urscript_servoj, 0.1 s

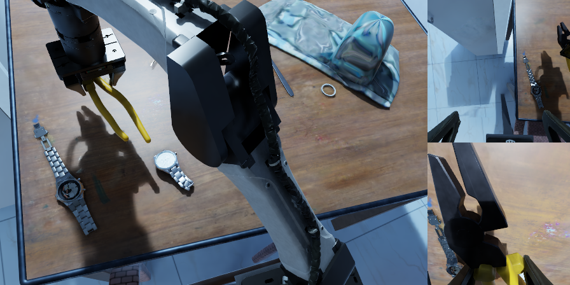R joints 34 141 137 -84 0 21, 402 40 92, 4 2 -100, 23 -97 -1, 52. L joints 14 78 98 -84 5 10, 273 280 300, 44 2 -90, 4 -100 0, 93. Camera 41 -21 542, 41 -22 -89, -26 -96 12
servoj([0.5903, 2.4546, 2.3985, -1.4701, 0.0010, 0.3634]) # right
rq_move(113) # right
servoj([0.2375, 1.3553, 1.7052, -1.4740, 0.0882, 0.1801]) # left
rq_move(0) # left

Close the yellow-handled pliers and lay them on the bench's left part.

servoj([0.6489, 2.6066, 2.6361, -1.4918, -0.0059, 0.8711]) # right
rq_move(224) # right
